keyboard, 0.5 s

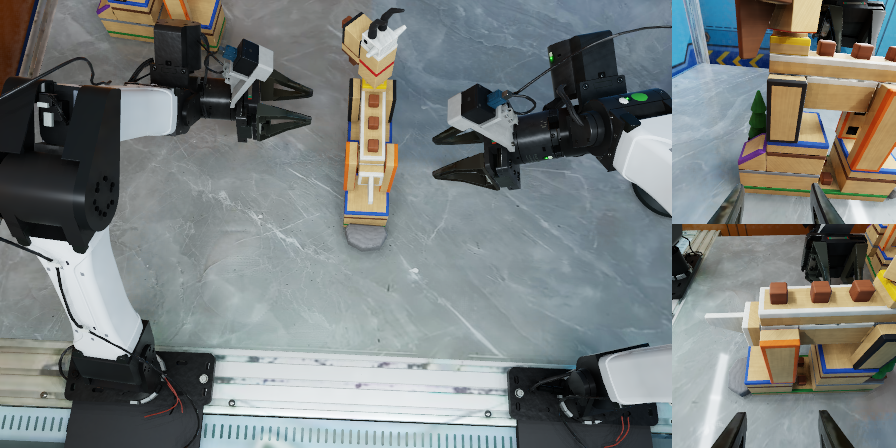R 145 632 306, -85 52 5, 7 0 100, 44. L -42 686 411, 99 11 -2, -2 -5 -100, 43. Camera 792, 1 95 32, 100 -1 0

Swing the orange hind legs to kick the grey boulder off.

R> w1 L> a1 f1
